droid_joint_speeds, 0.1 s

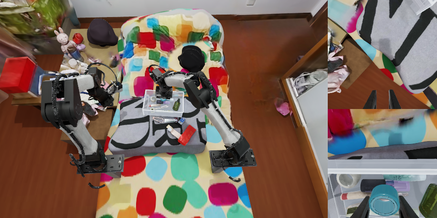R joints 38 154 116 -43 4 46, 425 2 64, 17 4 -98, -14 -99 -7, 38. L joints 3 104 59 -39 10 53, 326 300 174, 11 -16 -98, -77 -64 1, 17. Camera -174 21 996, 48 -2 -88, -4 -100 0

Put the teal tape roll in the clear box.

[0.02, 0.01, -0.08, 0.10, 0.00, 0.01, 0.72, 0.00, 0.00, 0.00, 0.00, 0.00, 0.00, 0.83]
